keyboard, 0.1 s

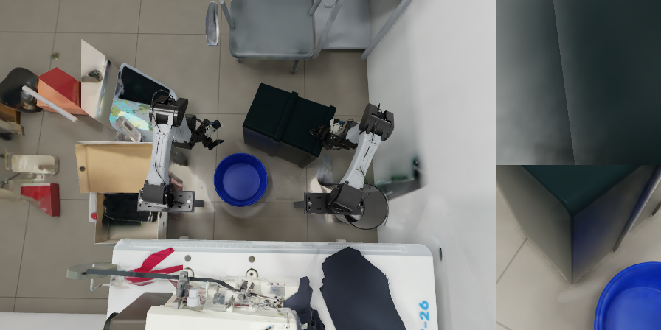R -146 1235 357, 69 66 29, 42 -4 -90, 88. L 349 1295 363, -61 69 39, 60 72 -35, 86. Camera 1705, 0 99 16, 100 0 0

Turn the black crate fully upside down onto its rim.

L> a1 s4
